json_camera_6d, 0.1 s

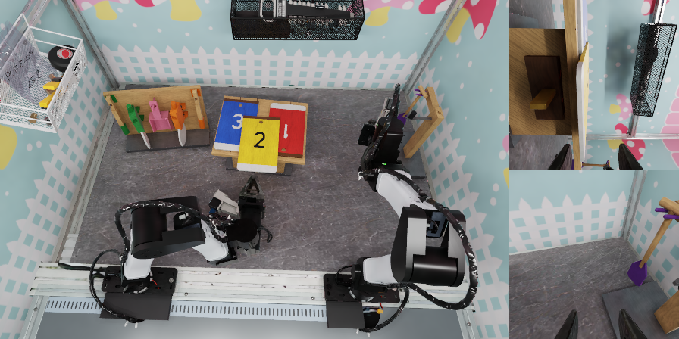R 365 -137 903, 31 -62 73, 95 24 -19, 33. L -2 35 864, 7 -88 47, -3 -47 -88, 37. Camera 922, 0 -48 -87
{"right": {"position": [0.365, -0.137, 0.903], "rotation": [0.058, -0.749, -0.660, 0.950, 0.245, -0.194], "gripper": 0.033}, "left": {"position": [-0.002, 0.035, 0.864], "rotation": [-0.997, -0.051, 0.060, -0.029, -0.470, -0.882], "gripper": 0.037}}

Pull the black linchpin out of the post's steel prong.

{"right": {"position": [0.398, -0.146, 0.866], "rotation": [0.048, -0.627, -0.778, 0.931, 0.311, -0.193], "gripper": 0.033}, "left": {"position": [0.004, 0.030, 0.880], "rotation": [-0.997, -0.074, 0.033, 0.007, -0.483, -0.875], "gripper": 0.037}}
